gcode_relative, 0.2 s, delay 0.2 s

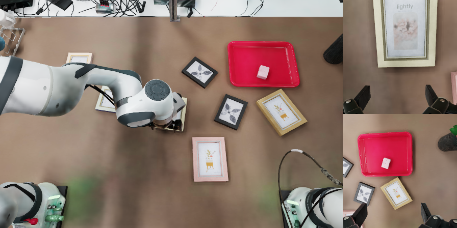R 577 -553 468, -4 5 -100, -2 -100 -5, 88. L 290 39 84, -1 0 -100, -12 -99 0, 89. Camera 10 -22 973, 36 3 -93, 2 -100 -3

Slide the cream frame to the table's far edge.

T1 G91 G1 X0.0 Y0.0 Z0.0 A0.0 B0.0 C0.0 S89.0
T2 G91 G1 X-0.8 Y-0.5 Z-12.3
